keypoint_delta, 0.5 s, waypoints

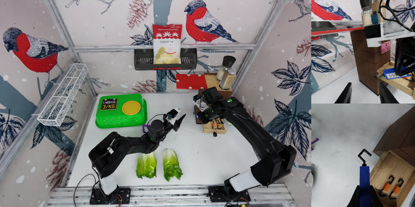R 254 663 471, -8 91 41, 87 -14 48, 15. L 131 634 479, 72 -12 68, 69 13 -71, 40. Camera 884, -1 75 66, 100 1 0

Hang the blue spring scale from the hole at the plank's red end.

R499500499514497511488501496 L501527503510513478534467462
